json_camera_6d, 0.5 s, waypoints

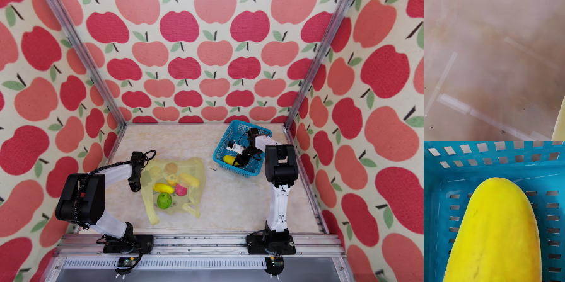R 140 118 999, -50 50 70, 41 -58 70, 66. L -363 236 924, -8 49 87, 87 -38 30, 5. Camera 879, -1 -64 -77
{"right": {"position": [0.140, 0.118, 0.999], "rotation": [-0.760, -0.645, -0.083, 0.413, -0.577, 0.705], "gripper": 0.066}, "left": {"position": [-0.363, 0.236, 0.924], "rotation": [-0.480, -0.781, 0.400, 0.873, -0.382, 0.303], "gripper": 0.005}}

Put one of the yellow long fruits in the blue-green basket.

{"right": {"position": [0.133, 0.053, 0.913], "rotation": [-0.739, -0.670, -0.071, 0.449, -0.568, 0.690], "gripper": 0.066}, "left": {"position": [-0.363, 0.236, 0.924], "rotation": [-0.480, -0.780, 0.401, 0.873, -0.383, 0.301], "gripper": 0.000}}
